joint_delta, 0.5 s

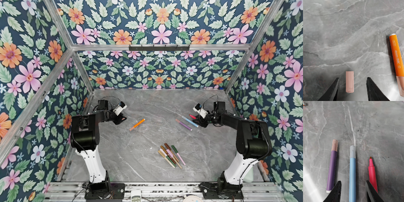R joints -5 105 59 -13 -37 -44, 415 -241 65, 44 56 -70, 77 -64 -3, 42. L joints 8 115 67 -13 37 44, 451 264 43, 45 -54 -71, -74 -67 4, 41. Camera -113 57 903, 64 1 -77, 0 -100 -1

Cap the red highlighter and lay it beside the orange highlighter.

R426582596426459412499 L497520481553478488501
